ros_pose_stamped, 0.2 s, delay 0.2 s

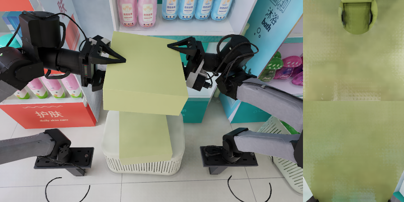R 179 -65 363, 1 99 14, 6 -14 99, 69. L 94 71 389, -7 -98 -21, 4 -21 98, 70. Camera -245 -2 724, 59 -2 -81, -2 -100 2
right_pose: {position: {x: 0.1786, y: -0.0651, z: 0.3626}, orientation: {x: -0.021, y: -0.655, z: -0.755, w: 0.020}}
right_gripper: {position: 0.0687}
left_pose: {position: {x: 0.0938, y: 0.0711, z: 0.3892}, orientation: {x: 0.777, y: -0.007, z: -0.040, w: 0.628}}
left_gripper: {position: 0.0702}

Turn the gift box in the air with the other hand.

right_pose: {position: {x: 0.1768, y: -0.0658, z: 0.3665}, orientation: {x: -0.012, y: -0.651, z: -0.759, w: 0.015}}
right_gripper: {position: 0.0288}
left_pose: {position: {x: 0.1034, y: 0.0684, z: 0.3971}, orientation: {x: 0.769, y: 0.000, z: -0.018, w: 0.639}}
left_gripper: {position: 0.0300}
